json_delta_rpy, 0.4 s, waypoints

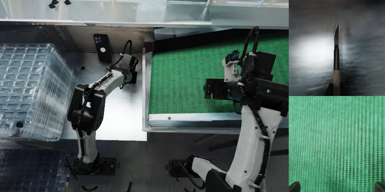R 276 -277 312, 49 0 -87, -1 -100 -1, 94. L 473 87 34, 45 -5 -89, -10 -100 0, 9. Camera 7 -5 843, 40 0 -92, 2 -100 1

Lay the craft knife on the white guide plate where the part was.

{"right": {"position": {"x": -0.1, "y": 0.1, "z": 0.1}}, "left": {"position": {"x": 10.0, "y": -7.0, "z": -17.6}, "rotation": {"roll": -0.2, "pitch": -2.1, "yaw": 0.5}, "grip": 0.00}}
